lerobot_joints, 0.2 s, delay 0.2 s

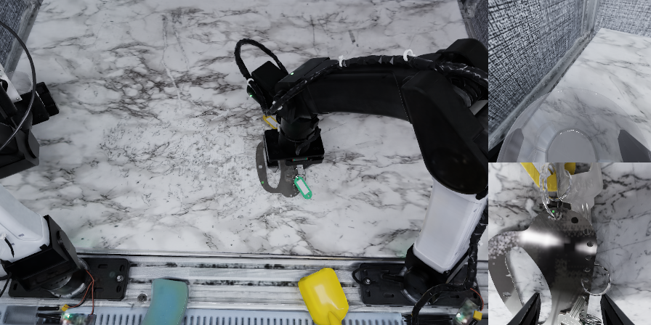R joints 43 107 65 -49 -1 35, 231 -89 13, -1 0 -100, 13 -99 0, 58. L joints 26 102 24 53 0 0, 362 480 55, 82 40 -41, 44 -90 1, 94. Camera -136 -7 707, 47 1 -88, 2 -100 -1
{"right_j1.pos": 42.7, "right_j2.pos": 107.1, "right_j3.pos": 64.9, "right_j4.pos": -48.6, "right_j5.pos": -1.2, "right_j6.pos": 34.7, "right_grip.pos": 62, "left_j1.pos": 26.1, "left_j2.pos": 101.9, "left_j3.pos": 23.7, "left_j4.pos": 53.4, "left_j5.pos": -0.4, "left_j6.pos": -0.1, "left_grip.pos": 100}

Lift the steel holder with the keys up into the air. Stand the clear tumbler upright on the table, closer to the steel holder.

{"right_j1.pos": 42.8, "right_j2.pos": 107.7, "right_j3.pos": 62.4, "right_j4.pos": -45.9, "right_j5.pos": -1.3, "right_j6.pos": 35.2, "right_grip.pos": 19, "left_j1.pos": 25.9, "left_j2.pos": 102.1, "left_j3.pos": 23.9, "left_j4.pos": 54.7, "left_j5.pos": -0.5, "left_j6.pos": -0.1, "left_grip.pos": 74}
